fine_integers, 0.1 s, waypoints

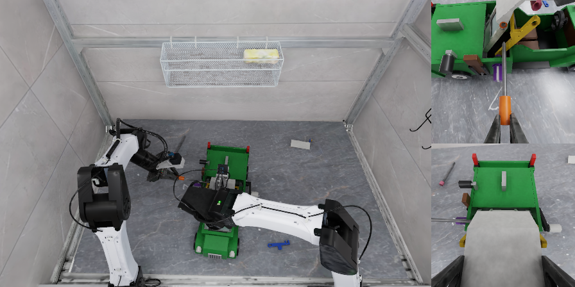R 276 49 167, 73 -9 -68, -13 -99 0, 84. L 365 210 128, -6 -70 -71, -99 14 -5, 12. Camera -111 65 899, 63 0 -78, 0 -100 0
27643,4934,16686,28272,-1813,12368,8358,36468,21004,12850,16135,-19001,7149,1219

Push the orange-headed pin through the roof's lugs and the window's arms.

27826,4934,16589,28302,-1963,12410,4254,36482,21067,12772,16223,-19115,7236,0
